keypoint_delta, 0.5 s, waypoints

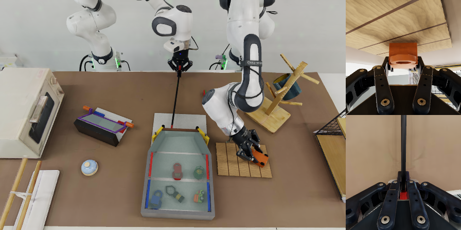R 45 839 860, -2 99 -15, -99 -1 11, 9. L 364 845 389, 66 63 -42, 55 -2 83, 49. Camera 886, 1 82 58, 100 -1 0

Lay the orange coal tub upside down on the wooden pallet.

R500500500491500501509500499 L495510488480492455523489523
